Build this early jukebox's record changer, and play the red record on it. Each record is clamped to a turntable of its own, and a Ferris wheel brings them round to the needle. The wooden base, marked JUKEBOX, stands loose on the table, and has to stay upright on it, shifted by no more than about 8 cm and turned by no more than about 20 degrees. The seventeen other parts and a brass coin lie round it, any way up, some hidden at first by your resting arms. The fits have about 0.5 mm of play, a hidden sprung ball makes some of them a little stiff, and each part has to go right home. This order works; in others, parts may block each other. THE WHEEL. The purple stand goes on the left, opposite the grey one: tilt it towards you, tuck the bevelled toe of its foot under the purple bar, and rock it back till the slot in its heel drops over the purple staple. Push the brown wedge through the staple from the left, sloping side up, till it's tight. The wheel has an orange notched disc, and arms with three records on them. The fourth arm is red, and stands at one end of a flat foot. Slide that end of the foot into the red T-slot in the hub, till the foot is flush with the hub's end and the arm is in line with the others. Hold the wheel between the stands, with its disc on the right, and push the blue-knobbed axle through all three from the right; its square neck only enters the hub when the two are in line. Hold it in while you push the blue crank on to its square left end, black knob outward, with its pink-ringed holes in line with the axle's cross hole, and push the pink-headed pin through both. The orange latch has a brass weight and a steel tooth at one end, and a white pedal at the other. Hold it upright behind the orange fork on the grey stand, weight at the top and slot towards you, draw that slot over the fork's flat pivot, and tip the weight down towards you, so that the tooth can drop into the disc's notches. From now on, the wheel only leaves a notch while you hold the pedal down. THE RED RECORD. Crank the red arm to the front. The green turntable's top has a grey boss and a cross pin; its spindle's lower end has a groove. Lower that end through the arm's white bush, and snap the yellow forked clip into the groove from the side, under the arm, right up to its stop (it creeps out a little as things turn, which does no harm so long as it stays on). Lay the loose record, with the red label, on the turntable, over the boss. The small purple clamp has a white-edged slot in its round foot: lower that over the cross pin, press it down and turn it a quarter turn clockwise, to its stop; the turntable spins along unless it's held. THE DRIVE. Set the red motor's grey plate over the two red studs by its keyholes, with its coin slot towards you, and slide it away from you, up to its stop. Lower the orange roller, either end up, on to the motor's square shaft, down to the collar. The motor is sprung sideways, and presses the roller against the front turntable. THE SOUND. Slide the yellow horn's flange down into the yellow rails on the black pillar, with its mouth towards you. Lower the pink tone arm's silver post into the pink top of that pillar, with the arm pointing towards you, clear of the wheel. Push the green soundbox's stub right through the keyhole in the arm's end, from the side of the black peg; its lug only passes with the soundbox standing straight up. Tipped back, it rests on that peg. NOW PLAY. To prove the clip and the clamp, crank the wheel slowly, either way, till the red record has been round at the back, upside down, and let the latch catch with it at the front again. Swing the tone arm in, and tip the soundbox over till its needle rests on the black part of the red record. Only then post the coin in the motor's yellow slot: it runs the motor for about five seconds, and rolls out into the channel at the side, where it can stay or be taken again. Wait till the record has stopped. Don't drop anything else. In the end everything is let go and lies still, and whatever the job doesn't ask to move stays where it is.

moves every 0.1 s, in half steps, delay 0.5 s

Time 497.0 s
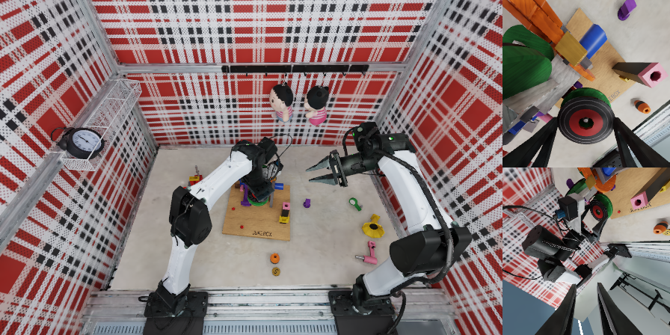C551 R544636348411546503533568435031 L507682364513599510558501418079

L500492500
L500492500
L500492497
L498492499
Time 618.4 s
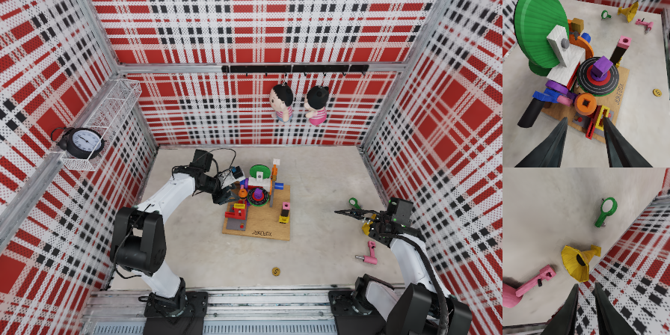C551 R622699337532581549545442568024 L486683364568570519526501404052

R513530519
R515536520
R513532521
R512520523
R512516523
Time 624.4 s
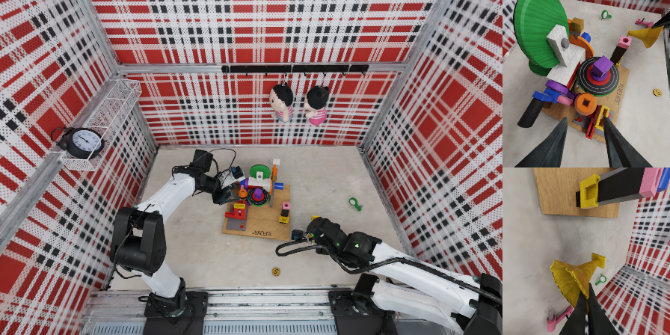C551 R562693331502574567508433574003 L486683364568570519526501404052

R439476499509500502498
R450480508513510503498
R459486513516514500498
R459490515518516500498
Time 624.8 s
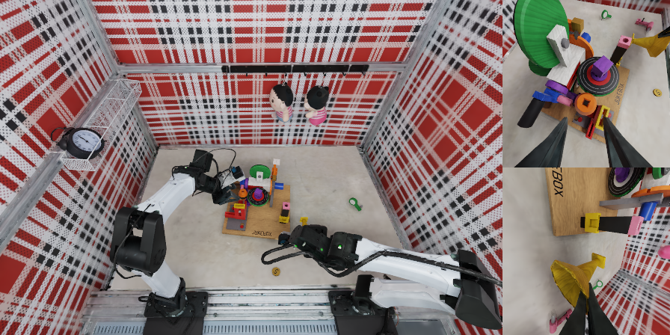C551 R550691328501572569504431572003 L486683364568570519526501404052

R467490515517514501498
R480484515515512504498
R486484520515512504498
R491486524513512503498
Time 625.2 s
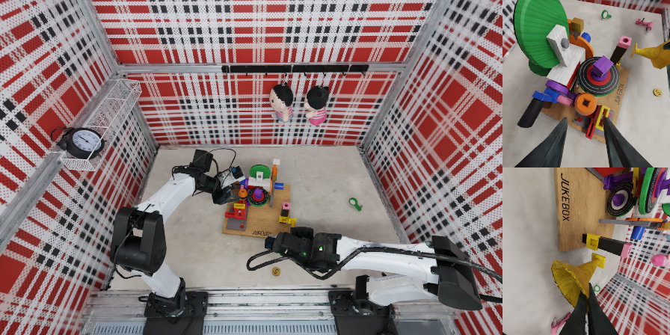C551 R539691327502571571501429571003 L486683364568570519526501404052

R491490526512510502498
R493490528512510502498
R491488529513510503498
R489488532515510504498
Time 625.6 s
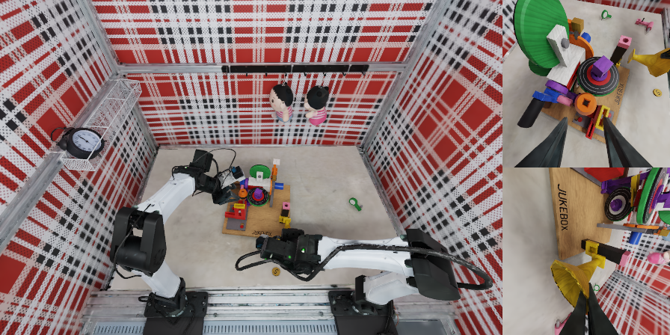C551 R535692327505568573503427568003 L486683364568570519526501404052

R490488528512510505498
R492486522512508505498
R495482519509506505498
R496482517509504505498
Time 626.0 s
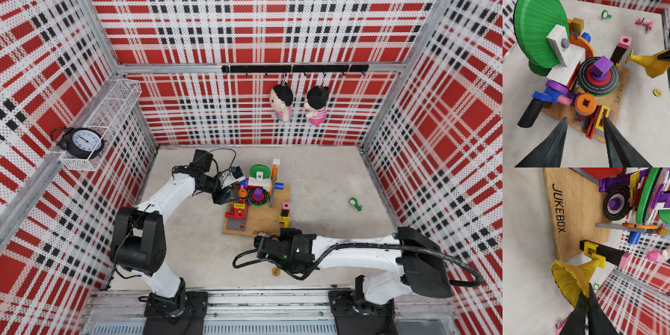C551 R534693329508567574504425566003 L486683364568570519526501404052

R497484516509504505498
R496484515509504505498
R497486513507502504498
R497488510506502502498
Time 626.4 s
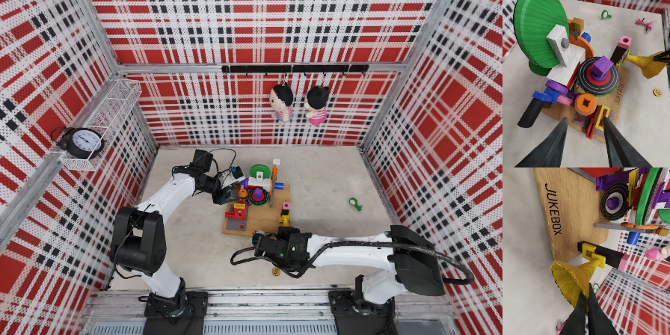C551 R533693330510565575506424565003 L486683364568570519526501404052

R498494506
R499496502
hold
hold
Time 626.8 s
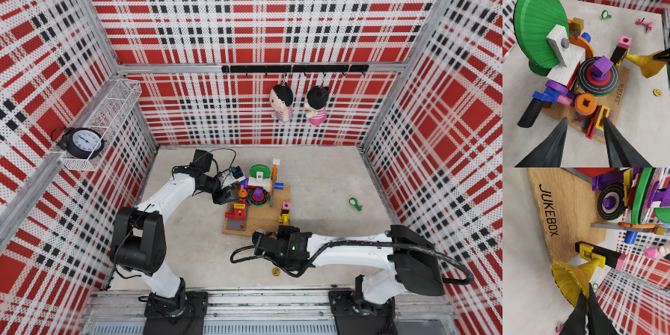C551 R533692332510563577508422563003 L486683364568570519526501404052

hold
R501506498
R500510500497500500498
R500512500
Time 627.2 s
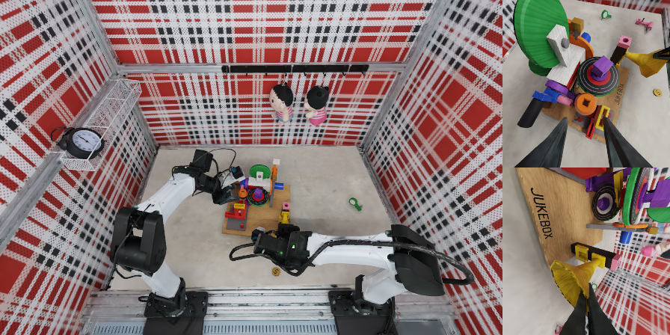C551 R533691333511562578509421561003 L486683364568570519526501404052

R500516500496500499498
R500520500
R501524498494498498498
R501522498494498498498
R504520498494498498498
R504520498494500498498
R505518497
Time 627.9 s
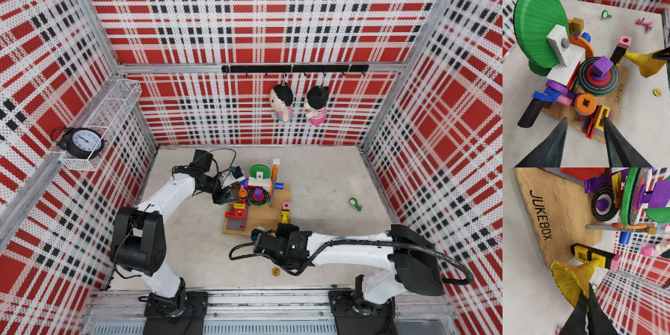C551 R532691333510562578510421561003 L486683364568570519526501404052

R505518497
R505518497
R505516497
R507514498
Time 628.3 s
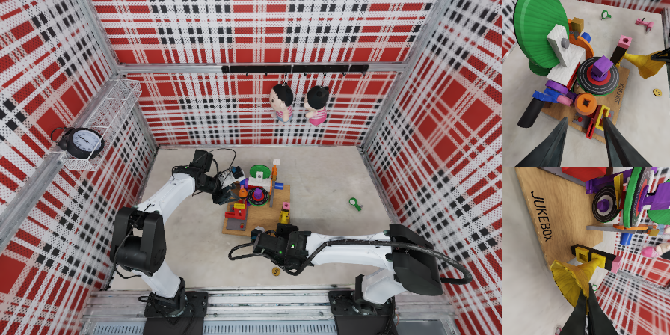C551 R532692333510562578509421561003 L486683364568570519526501404052

R505510497
R504506498
hold
hold
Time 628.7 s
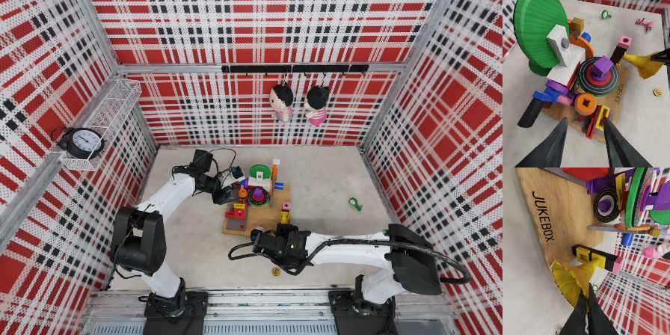C551 R532693333510563577510422562003 L486683364568570519526501404052

R500502497
hold
R498504499
R498508499
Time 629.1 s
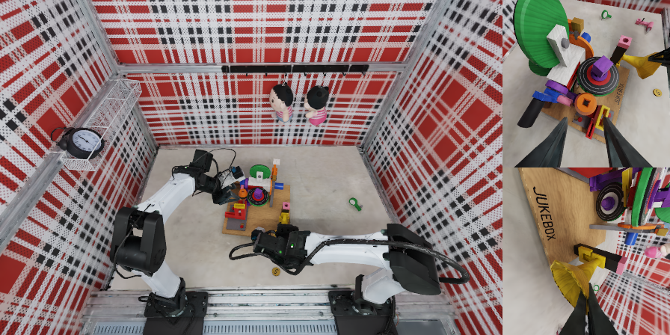C551 R533694333511564576509423563003 L486683364568570519526501404052

R498510499
R498510499
R498508499
R498508499
R500506497
R500504497
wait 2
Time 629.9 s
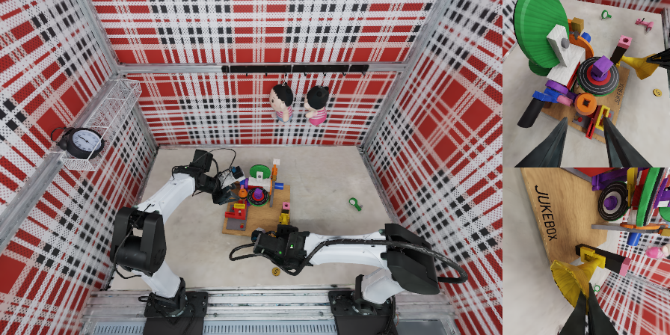C551 R532695333511564576509423563003 L486683364568570519526501404052

hold
R500502500497500500498
R502504501492500501498
R500508503489498501498
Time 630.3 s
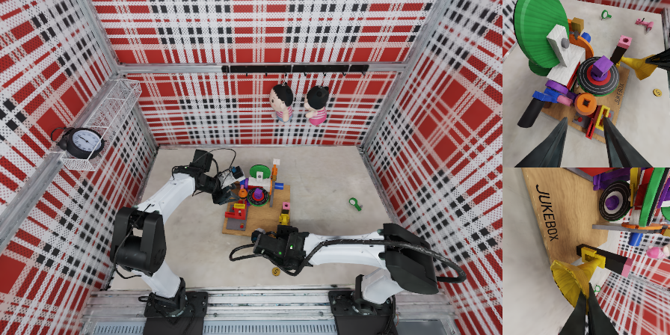C551 R532696333511564576509423563003 L486683364568570519526501404052

R500512503489498501498
R498516499497498500498
R498520496504498501498
R498520496507500501498
R498514499500500500498
R500504503494502501498
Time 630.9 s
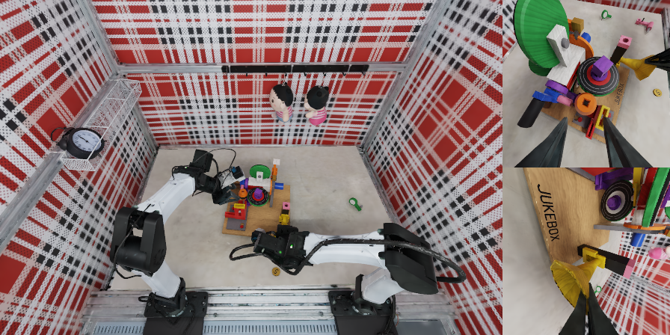C551 R532697333511565575509424564003 L486683364568570519526501404052

R502500504492502501498
R499502502490500502498
R498504499497500500498
R497510497503498500498
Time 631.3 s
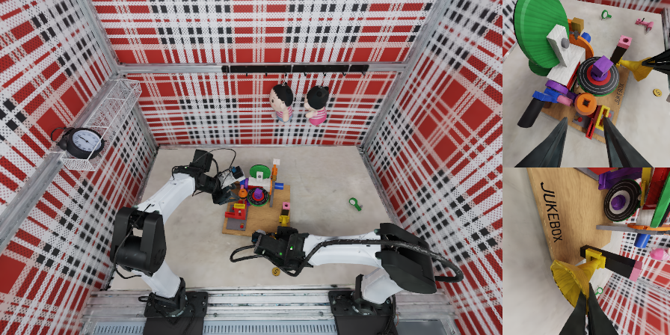C551 R533700333510564576509424564003 L486683364568570519526501404052

R497512495506498499498
R497512497
R498506499
R498504499
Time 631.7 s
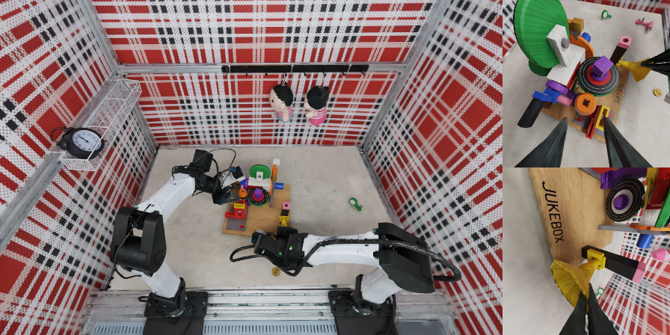C551 R533700333510565575509424565003 L486683364568570519526501404052

R498504499
hold
hold
hold
hold
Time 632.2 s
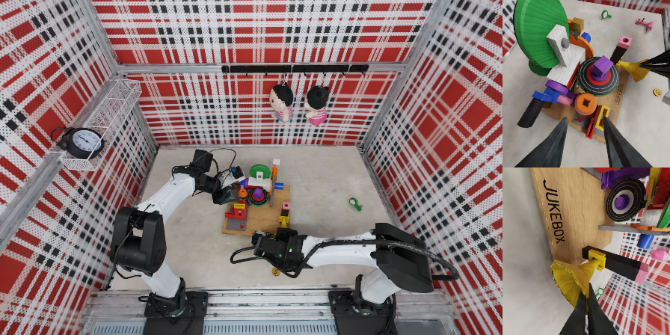C551 R533701333510564576509423563003 L486683364568570519526501404052

hold
hold
hold
R500502500498500499514
R500502500498500499514
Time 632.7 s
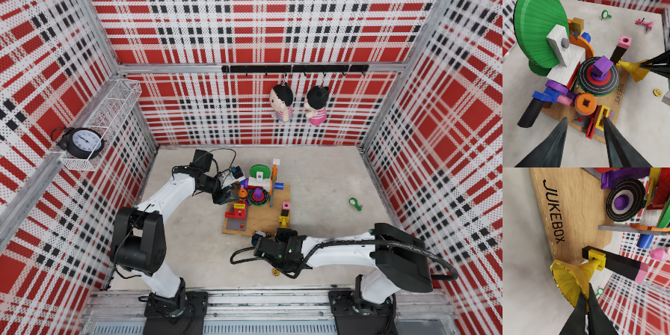C551 R533702333510563577509422562003 L486683364568570519526501404052

R500500500500500500511
R500494500
R500492503
R500492503
R499492502
R499492502
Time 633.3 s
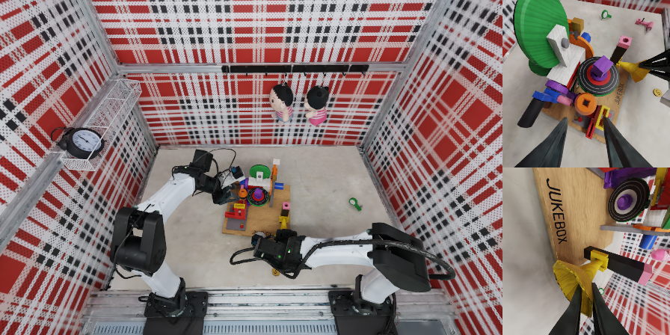C551 R532703333511564576508423563015 L486683364568570519526501404052

R500492503
R500492503
R500492503
R500492500
R500494500
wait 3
R499488489
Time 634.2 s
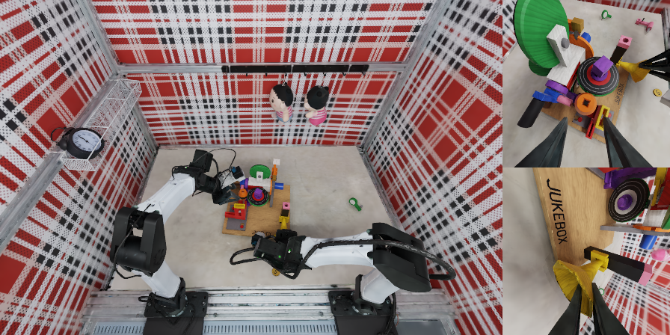C551 R532703333510564576509423563015 L486683364568570519526501404052

R498478475
R496460455499502502500
R496446442496506505500
R518450453491520511500
R546466466484532513500
R569486476477542515500
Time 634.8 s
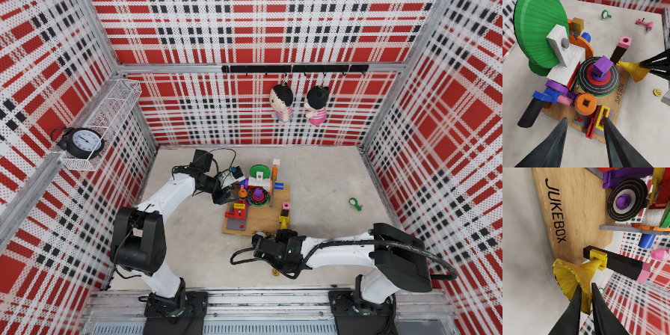C551 R533702332511563577508423563015 L486683364568570519526501404052

R575496479473546517500
R572500479471548520520
R567500478468546523520
R570504478470546524511
